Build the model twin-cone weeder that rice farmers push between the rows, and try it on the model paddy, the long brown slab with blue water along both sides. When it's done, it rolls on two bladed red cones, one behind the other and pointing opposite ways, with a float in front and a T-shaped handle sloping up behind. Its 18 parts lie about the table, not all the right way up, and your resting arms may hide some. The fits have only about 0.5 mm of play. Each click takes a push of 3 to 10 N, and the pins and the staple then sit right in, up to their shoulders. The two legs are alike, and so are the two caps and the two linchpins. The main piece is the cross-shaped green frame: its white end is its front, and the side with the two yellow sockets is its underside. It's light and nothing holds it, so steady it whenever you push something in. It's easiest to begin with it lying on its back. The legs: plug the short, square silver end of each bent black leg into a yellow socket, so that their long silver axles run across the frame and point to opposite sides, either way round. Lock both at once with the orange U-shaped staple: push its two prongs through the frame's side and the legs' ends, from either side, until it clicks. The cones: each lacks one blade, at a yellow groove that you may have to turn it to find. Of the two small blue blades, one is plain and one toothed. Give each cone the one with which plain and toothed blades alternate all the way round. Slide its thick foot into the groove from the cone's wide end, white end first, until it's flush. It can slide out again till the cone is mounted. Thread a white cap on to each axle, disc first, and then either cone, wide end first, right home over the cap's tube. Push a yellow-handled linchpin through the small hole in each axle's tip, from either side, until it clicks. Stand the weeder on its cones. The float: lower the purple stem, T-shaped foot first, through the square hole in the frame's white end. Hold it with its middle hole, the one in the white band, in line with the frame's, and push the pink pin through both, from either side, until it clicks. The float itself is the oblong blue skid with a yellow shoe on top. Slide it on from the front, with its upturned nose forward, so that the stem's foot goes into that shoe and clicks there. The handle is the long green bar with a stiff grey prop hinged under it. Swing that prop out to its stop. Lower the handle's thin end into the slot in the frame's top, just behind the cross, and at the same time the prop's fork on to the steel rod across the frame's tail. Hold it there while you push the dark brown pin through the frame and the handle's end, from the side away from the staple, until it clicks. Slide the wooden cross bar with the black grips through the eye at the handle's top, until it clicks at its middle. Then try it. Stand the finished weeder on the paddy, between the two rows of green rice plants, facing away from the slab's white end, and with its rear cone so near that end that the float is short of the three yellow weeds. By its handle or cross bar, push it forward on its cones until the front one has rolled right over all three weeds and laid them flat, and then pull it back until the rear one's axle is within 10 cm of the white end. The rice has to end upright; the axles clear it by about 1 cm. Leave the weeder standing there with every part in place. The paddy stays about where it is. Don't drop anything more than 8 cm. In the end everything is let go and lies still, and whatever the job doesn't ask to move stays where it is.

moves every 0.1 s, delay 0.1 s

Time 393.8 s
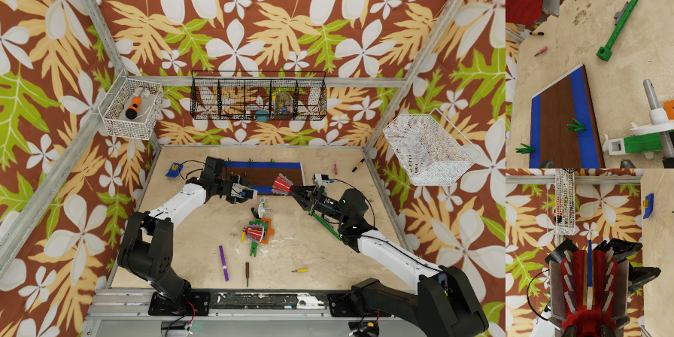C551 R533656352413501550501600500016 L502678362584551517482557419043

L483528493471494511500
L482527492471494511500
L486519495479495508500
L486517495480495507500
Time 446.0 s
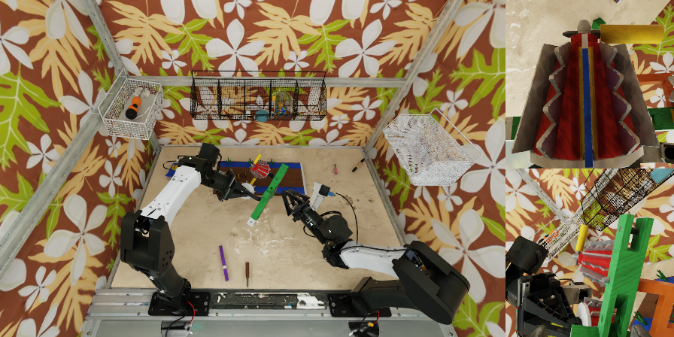C551 R528660352435481574545569557052 L497667355582558500547433558013

R495491508499497509500 L508472500509504490490
R494492510499497509500 L507474499508504491490
R496489508501498508500 L507475499508504491490
R497487508502498508500 L507475499508504491490
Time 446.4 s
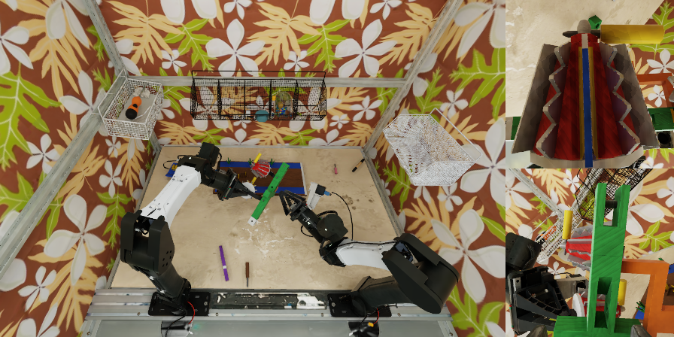C551 R527662354434481573540574554052 L497667355582557500546432557013

R496487508502498508500 L507475499508504492490
R495489510501498508500 L506475499508504492490
R496490509500498508500 L506475499508504492490
R498489507501499507500 L506477498507504492490
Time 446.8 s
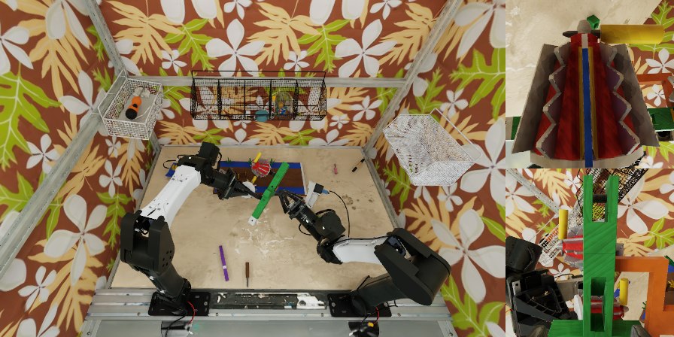C551 R525662355434480572535577553052 L497666355583556500546432556013

R499488505503500505500 L506478498507504492490
R499487504504500504500 L506478497507504492490
R500488504504501503500 L506478497507504492490
R499488504503501503500 L506478497507504492490
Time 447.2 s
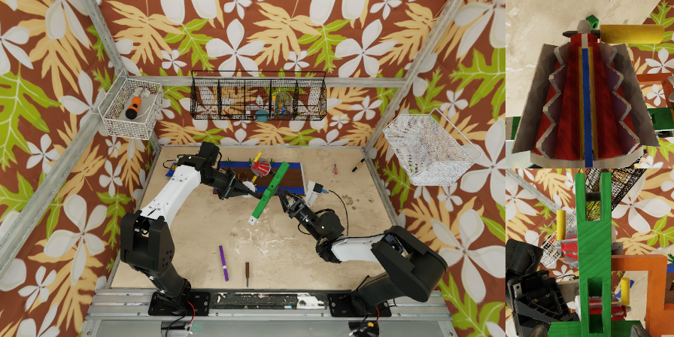C551 R525662356434479572533578553052 L497666355583556500546432556013

R499489505503501503500 L506478498507504492490
R499489505503501503500 L506478497507504492490
R500489505503501503500 L506479498507503493490
R500490504503501502500 L505480499507503493490
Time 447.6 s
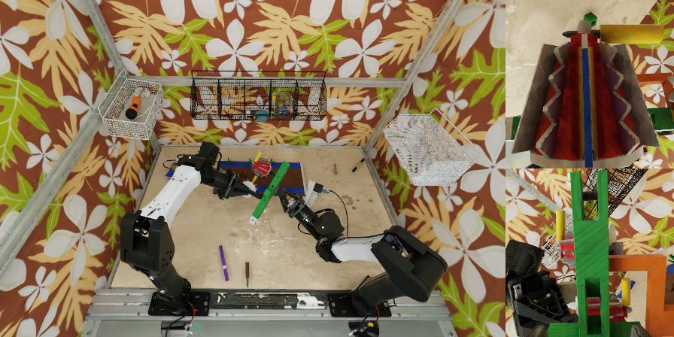C551 R525662356434479572532578553052 L498665355583555500546431556013

R500490504503501502500 L505480499507503494490
R500490504503501502500 L504481498506502494490
R500490504503501502500 L504481498506502494490
R500490504503501502500 L504481498506502494490
R500490504503501502500 L504481498506502494490
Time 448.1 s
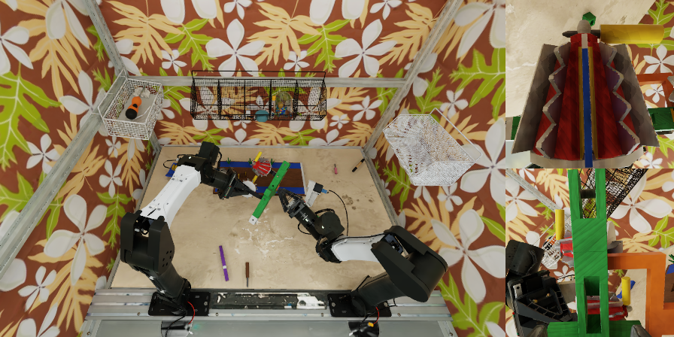C551 R525662356434478572532578553052 L498665355584555500546430555013

R500491504503501502500 L504481498506502494490
R500494503 L504483498505502494490
R500498502 L503487498504502496490
L502494499502501498490
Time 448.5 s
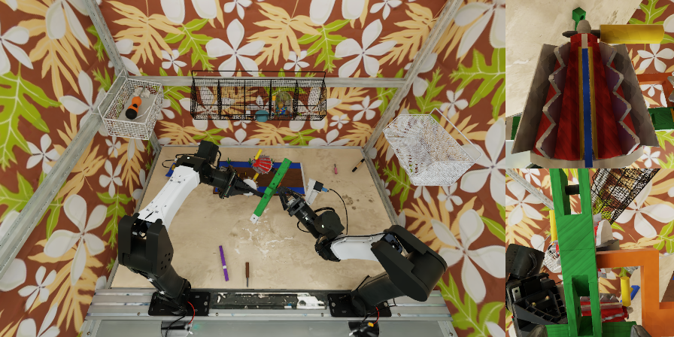C551 R525659356434476572531578555052 L499661355586551501543426552013

R501500502 L501498500
hold
hold
hold
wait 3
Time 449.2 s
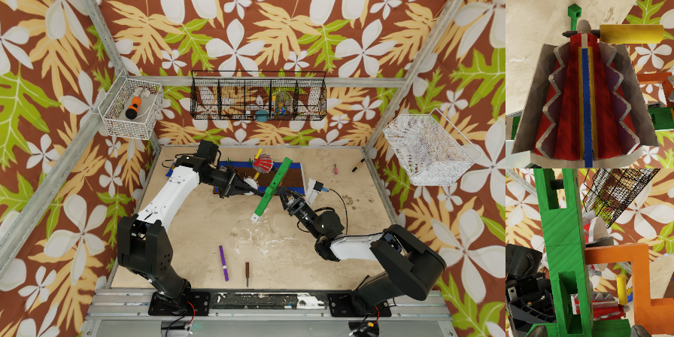C551 R525660357435476572531578555052 L499661354586551501543426551013

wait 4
R497495503503501497500
R494489505506503493500
R491487507507504491500
R490490507506504490500
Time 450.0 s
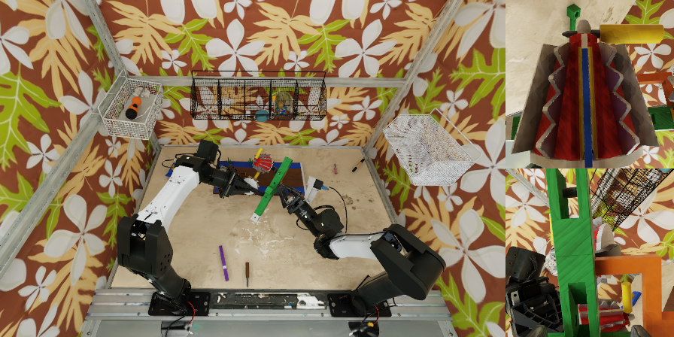C551 R524656358435473571534574559052 L499661355586551501543425551013

R492496506503503492500
R492499505501502494500
R493502503499501495500
R494504501498500496500
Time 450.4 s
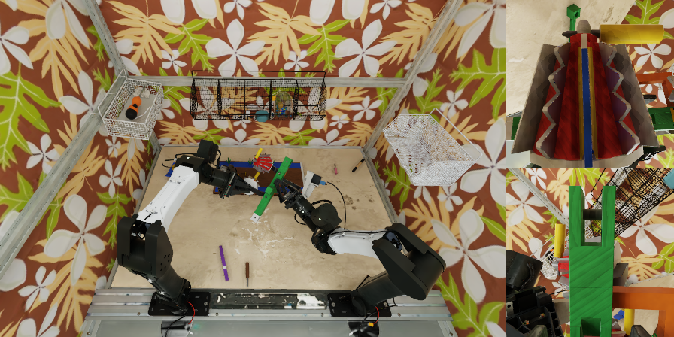C551 R522653361436472572538570561052 L499661355586550501543425551013

R495506500498500497500
R496506499498500497500
R496505498
R496505498
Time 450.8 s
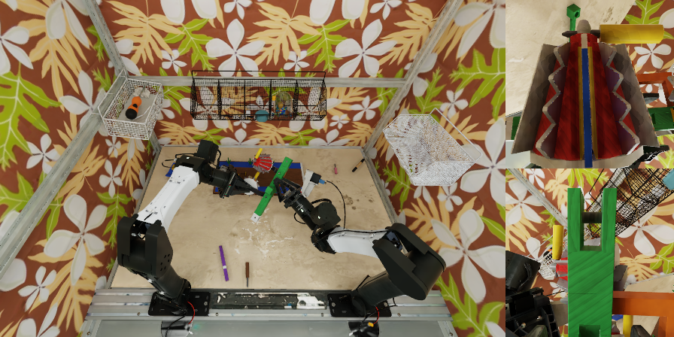C551 R522653362437474573540570560052 L499660355586550501543425551013

R496504498
R496504498
R496504498
R496504498
R496504498
R496503498
R496502498
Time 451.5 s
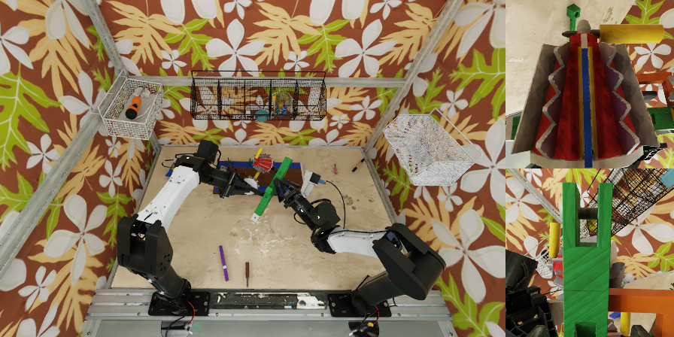C551 R522654362436475573540570559052 L499660355586550501543425551013

R496501497
R497501498
R497502498
R497501498
R497501498
R497501498
R497501498
R497501498
R497501498
R498501498
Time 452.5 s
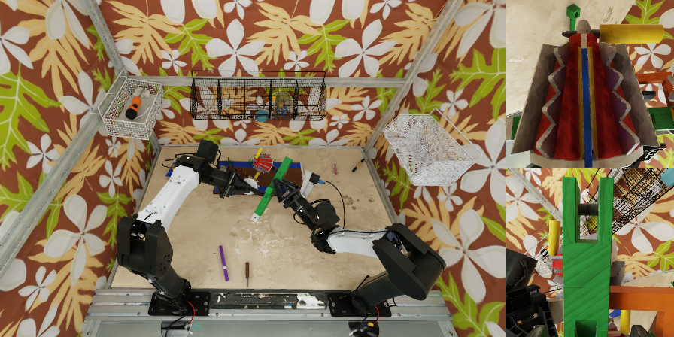C551 R521654361436475573541570559052 L499660355586550501543425551013

hold
hold
hold
hold
R500498499500500500460
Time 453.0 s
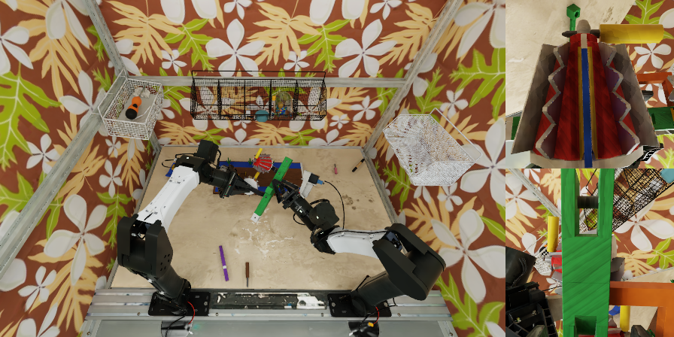C551 R521655361436476573541570559052 L499660355586550501543425551013

R500498499500500500460
R501498499501500501467
R502499500500500500479
R502499500500500500479
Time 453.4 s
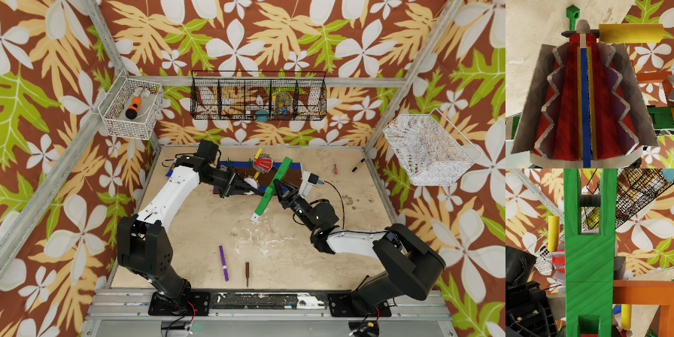C551 R521655361436476573541570559022 L499661355586551502543425550013

R501499500500500500479
hold
hold
hold
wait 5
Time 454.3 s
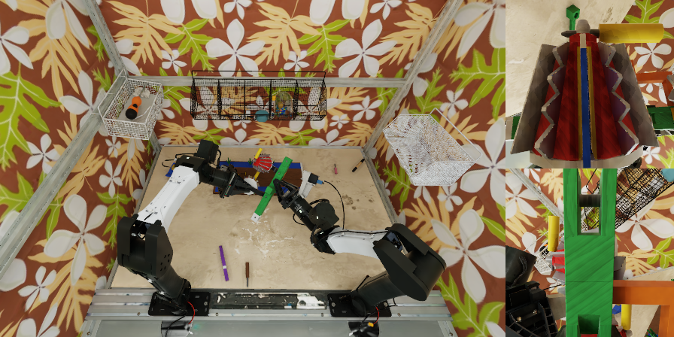C551 R521654361436476573541570559022 L499661355586551502543425550013

hold
hold
hold
L499500501500500500520
L498500502500499500520
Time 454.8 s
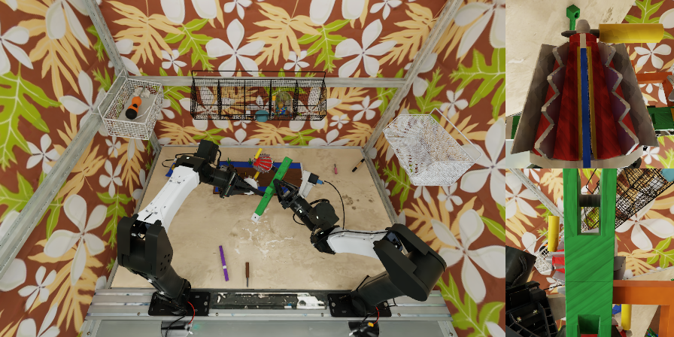C551 R521655361435477573541570559022 L499660355587550501543425550015

L495499502500499500517
R502489497504500504490 L490510501498498504500
R503479496507500507490 L481517502494497507500
R503477496508500507490 L474519503493497509500
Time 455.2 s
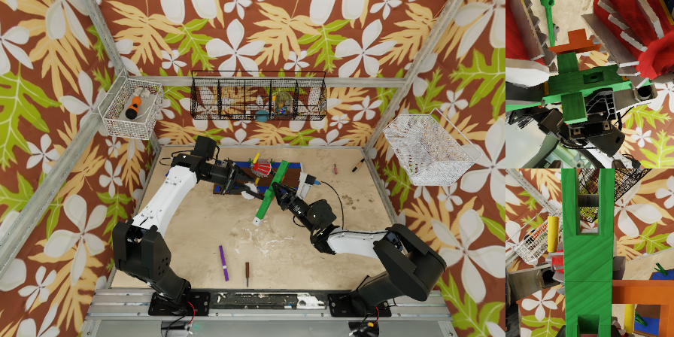C551 R520661362434486574545571554022 L499652354590543502537418544032

R504476496508500507490 L472519502493497510500
R504477496508500507490 L479525500491498510500
R503477496508500507490 L483531498489499510500
R503477496508500507490 L484532499489499510500
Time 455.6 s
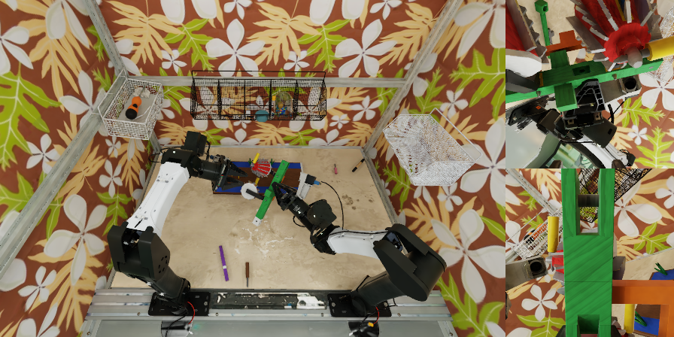C551 R520661362434486574545571554022 L494647354590542505537417542032

R503476496508500507490 L483532501489498510500
R504476496508500507490 L483532502489498510500
R504477496508500507490 L484533502488498510500
R504476496508500507490 L484533502488498510500
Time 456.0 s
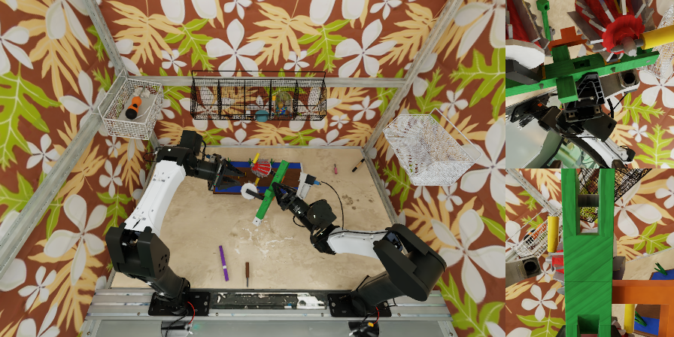C551 R520661362434486574545571554022 L491645354590543505537417541032

R503476496508499508490 L484533502488498510500
R503476496508499508490 L487534502488499509500
R503476496508499508490 L489535503488499509500
R503476496508499508490 L491536502488499509500
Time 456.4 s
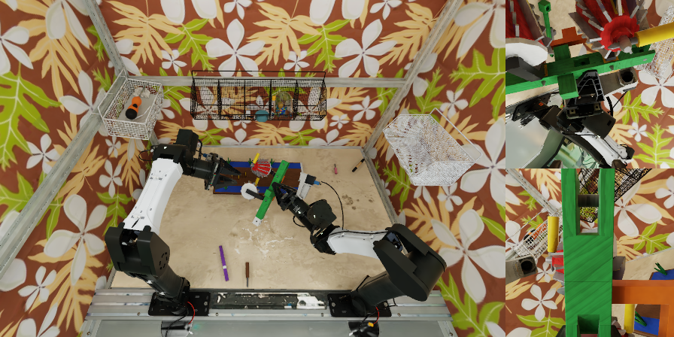C551 R520661362434486574546571554022 L489644354590543505537417541032

R502476495508499508490 L492536503488498509500
R502476495508499508490 L492536503488498509500
R502476495508499508490 L492536503488498509500
R503476496508500508490 L492536503488498509500
R503476496508500508490 L492536503488498509500
R503477496508500507490 L492536503488498509500
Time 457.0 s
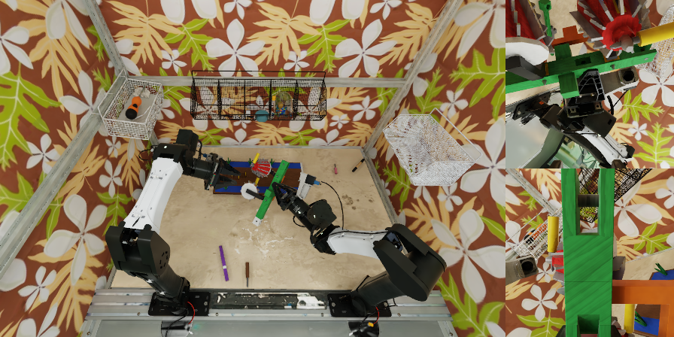C551 R520660362434485574545571554022 L489644354590543505537417541032

R503477496508500507490 L492536503488498509500
R503477497508500507490 L492533503490498509500
R504477497508500507490 L493527501493498508500
R504477497508500507490 L495517499496499507500
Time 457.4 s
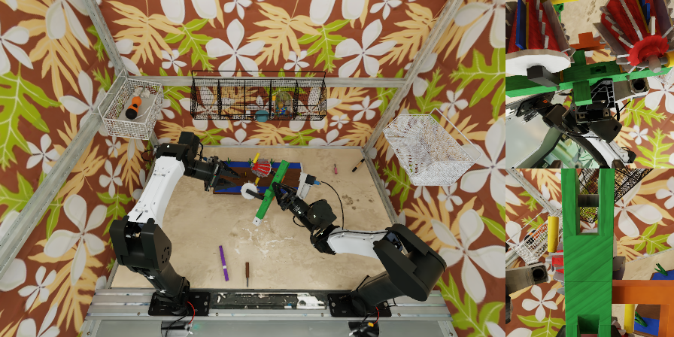C551 R520660362434485574545571554022 L488650355589546502540422548032

R503477496508500507490 L496511499498499505500
R503477496508500507490 L497510500498499505500
R503477496508500507490 L497509500498499504500
R503477496508500507490 L497509500498499504500
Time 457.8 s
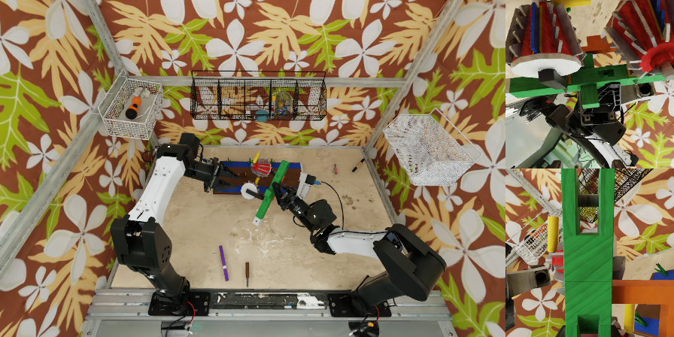C551 R520660362434485574545571554022 L488651354588547502540423549032

R503477496508500507490 L497509500498499504500
R503477496508500507490 L497509500498499504500
R504477497508500507490 L497509500498499504500
R504477497508500507490 L498508500499499504500
R503478497507500507490 L498507500
R502480496507500506490 L499504500
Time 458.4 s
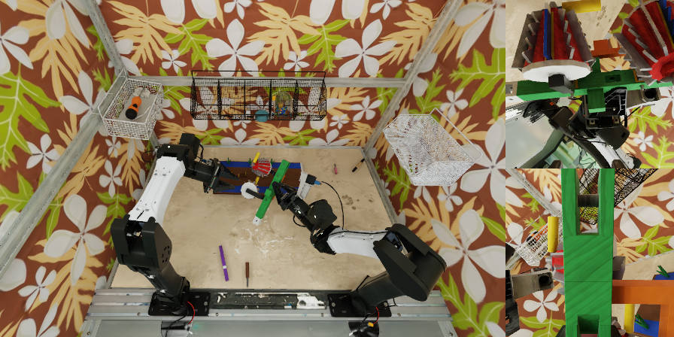C551 R520659362435484574545571555022 L487653354587550502542424550032

R502481497506500506490
R503481497506500506490
R503481497506500506490
R510485492502500502490 L508510490496502504500
R517489486497501498490 L515519481492503509500
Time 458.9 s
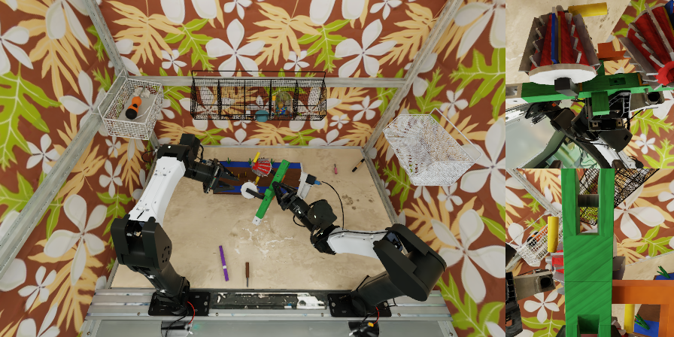C551 R520660361435484574545571555022 L487654354586551502543425550032

R518490485496501497490 L516520479492503510500
R516491487494502495490 L517520475492503512500
R513498493491502492490 L515520473493502514500
R510504496490502492490 L512515477496502512500
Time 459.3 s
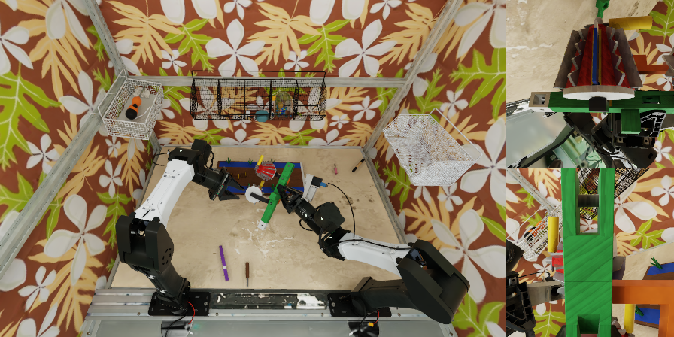C551 R525659356434493575549572550022 L493662347579560491554437556032

R510506497489502490490 L511515475497502513500
R509504498488503489490 L510517474497502515500
R507495500492503492490 L507514478498501512500
R507489501493503491490 L507515475498501514500
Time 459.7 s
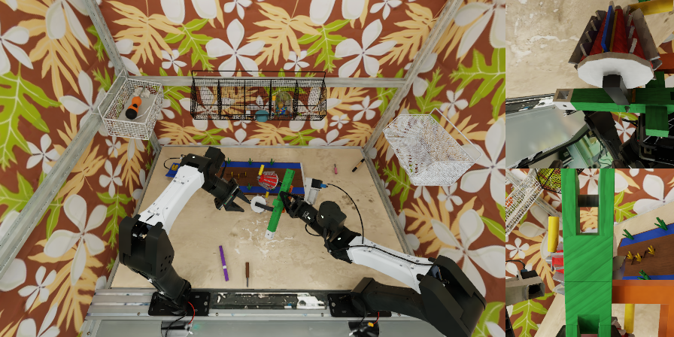C551 R528667354436517575561571536022 L498670337568571482566450556032

R507488501492503490490 L505518474498500516500
R507490500490503488490 L504522469499501519500
R507492500489503487490 L504523466499502520500
R507496500488503486490 L499523468501501520500
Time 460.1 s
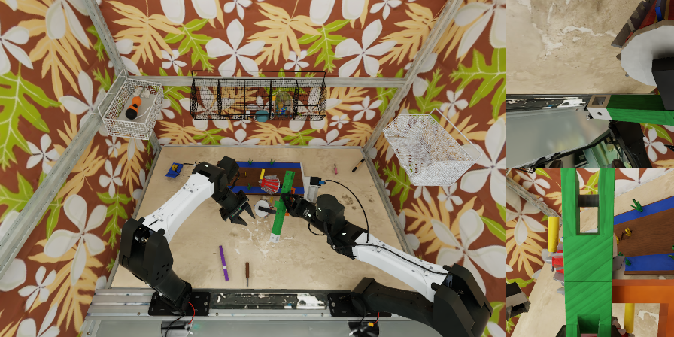C551 R530668354441535573571565526022 L500678326553581475577466553032

R506500500487503484490 L496523470502500520500
R504503502486503483490 L493522471504499520500
R503507503485503482490 L492521473506499520500
R502510503484502482490 L489521473508500521500
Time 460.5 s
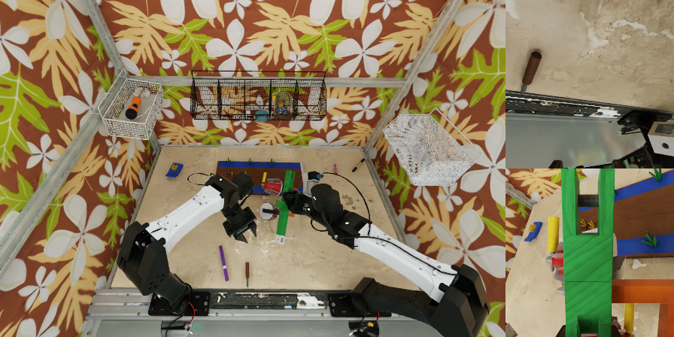C551 R531669355449552569580557516022 L499685316537589473584480550032

R501511501484501481490 L486522472509500522500
R499511501485501481490 L483523474512500522500
R499511501485500481490 L480523476515499522500
R498511501485500480490 L477520480518499521500
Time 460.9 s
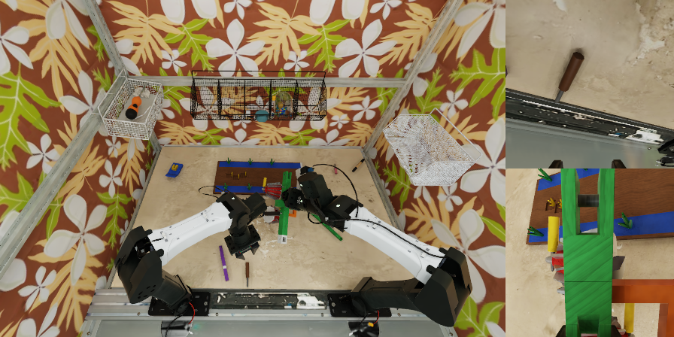C551 R530673357461571559589544507022 L496693304515596478590496543032

R499512502484500480490 L476518484520499520500
R499512502484500479490 L475515489522499517500
R499513501483500478490 L475514493524500516500
R499515502483500477490 L476511497526500513500
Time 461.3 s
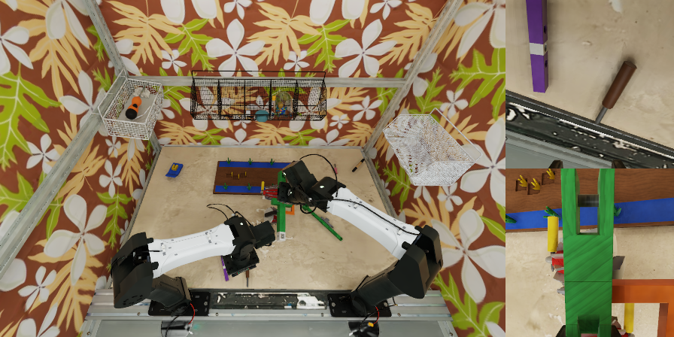C551 R527676360474584548596529502022 L489700296495600494592507538032

R499516501482499476490 L477509500527501511500
R499518501483499477490 L480506504527501507500
R501519498485499479490 L483502507524500504500
R506517494487499482490 L489499510520499502500
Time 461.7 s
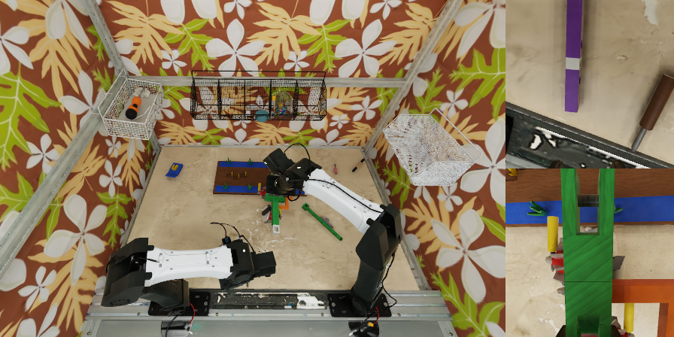C551 R520679367487592537599515500022 L483704293484597516594509534032

R511517488490499486490 L492497510517499500500
R514516486492499489490 L493497509516500500500
R514515486494499490490 L493497507514500500500
R513517487495499491490 L493496507513500500500
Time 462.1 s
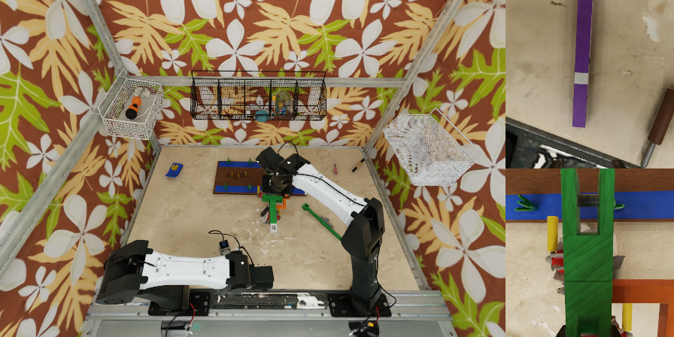C551 R520682367491594532600510499022 L481705294484595528594506534032

R513518488495499491490 L494496507511500500500
R511515489496499492490 L495496506510500499500
R510509490497499493490 L493496506513502499500
R509506491497499494490 L491497506517504498500
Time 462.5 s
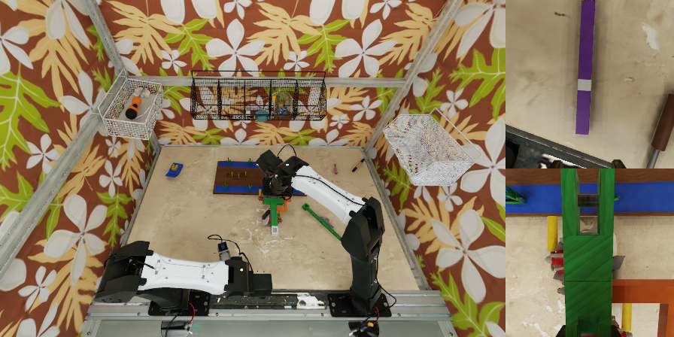C551 R521686366493595531600508499022 L480705294484592535594504533032

R510505491497499494490 L492497506515504499500
R510505490497499493490 L495495508512501498500
R510505489497499493490 L499493509508499498500
R511505489496500493490 L499494507506499498500
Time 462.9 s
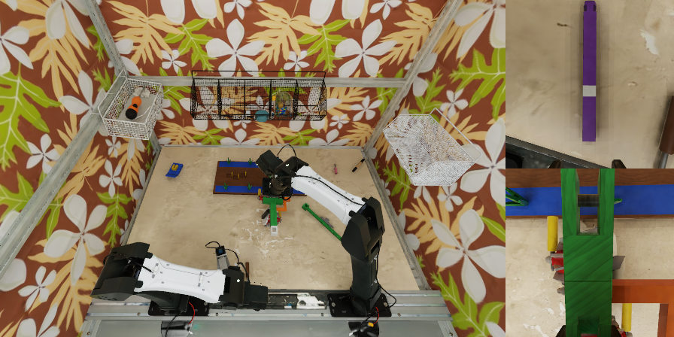C551 R520686366492595531600508499022 L479706294485589543595501530032

R511506489496499493490 L498495506505500499500
R511505489496499493490 L498495505505500499500
R511505489496500493490 L498495505505500499500
R511505489496500493490 L497495505505500500500
